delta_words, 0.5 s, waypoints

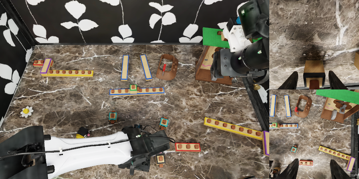R 251 395 312, -1 89 46, 100 1 0, 57. L -4 683 111, 1 100 0, 99 -1 -13, 55. Camera 712, -1 85 53, 100 1 0

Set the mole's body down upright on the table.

R right 0 tipaway 0 close 1 L left 1 down 5 tipaway 0
